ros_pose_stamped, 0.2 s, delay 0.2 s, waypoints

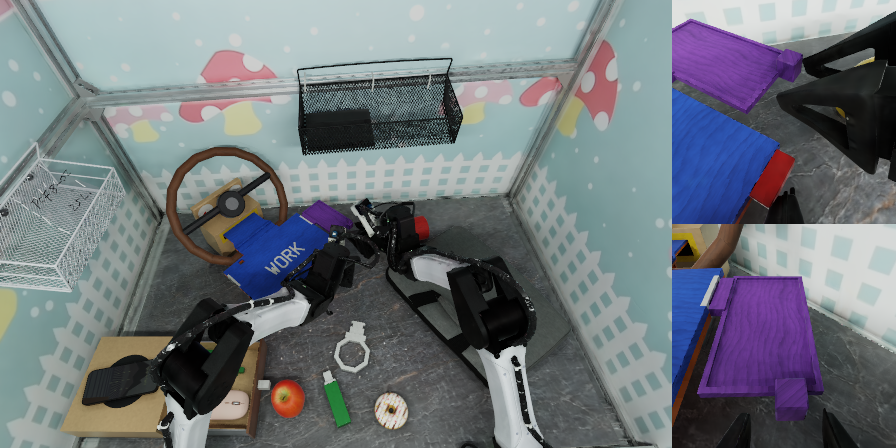R 567 -46 90, 65 66 -37, 71 -71 -2, 37. L 477 -3 92, 82 -23 -52, -27 -96 0, 0. Camera -50 1 861, 64 0 -77, -4 -100 -3
right_pose: {position: {x: 0.5666, y: -0.0461, z: 0.0897}, orientation: {x: -0.768, y: -0.312, z: -0.514, w: 0.221}}
right_gripper: {position: 0.0374}
left_pose: {position: {x: 0.4771, y: -0.0033, z: 0.0915}, orientation: {x: 0.864, y: -0.121, z: 0.483, w: 0.066}}
left_gripper: {position: 0.0000}

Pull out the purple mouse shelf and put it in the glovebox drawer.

right_pose: {position: {x: 0.5712, y: -0.0447, z: 0.0969}, orientation: {x: -0.763, y: -0.312, z: -0.521, w: 0.220}}
right_gripper: {position: 0.0377}
left_pose: {position: {x: 0.4865, y: 0.0021, z: 0.0970}, orientation: {x: 0.859, y: -0.113, z: 0.494, w: 0.068}}
